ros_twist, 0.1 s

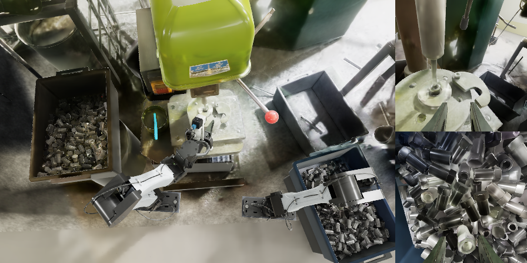R 85 -552 -103, 6 -23 -97, -97 -25 0, 39. L 290 24 178, 90 -39 -16, -37 -91 18, 29. Camera -93 14 1183, 32 5 -95, 6 -100 -3

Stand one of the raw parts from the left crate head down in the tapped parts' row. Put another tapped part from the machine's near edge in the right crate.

right_twist: {linear: {x: -0.006, y: 0.024, z: 0.108}, angular: {x: 0.07, y: 0.02, z: 0.00}}
right_gripper: {position: 0.040}
left_twist: {linear: {x: 0.069, y: 0.295, z: 0.007}, angular: {x: 0.06, y: 0.38, z: 0.70}}
left_gripper: {position: 0.031}
